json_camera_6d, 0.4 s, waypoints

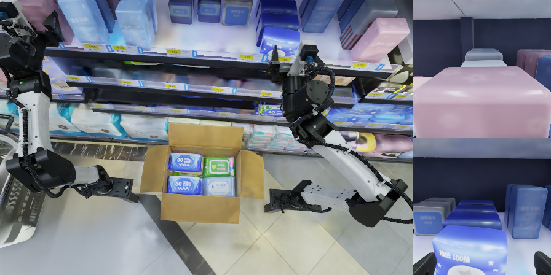R 242 -246 622, 7 -97 22, 100 6 -3, 93. L -495 -370 662, 5 -97 22, 100 5 -1, 74. Camera 966, 2 -39 -92
{"right": {"position": [0.242, -0.246, 0.622], "rotation": [-0.015, -0.225, -0.974, 0.998, 0.063, -0.030], "gripper": 0.093}, "left": {"position": [-0.495, -0.370, 0.662], "rotation": [0.005, -0.219, -0.976, 0.999, 0.053, -0.007], "gripper": 0.074}}

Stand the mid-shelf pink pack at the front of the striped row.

{"right": {"position": [0.242, -0.246, 0.622], "rotation": [-0.014, -0.224, -0.974, 0.998, 0.063, -0.029], "gripper": 0.094}, "left": {"position": [-0.495, -0.367, 0.661], "rotation": [0.000, -0.227, -0.974, 0.999, 0.051, -0.012], "gripper": 0.094}}
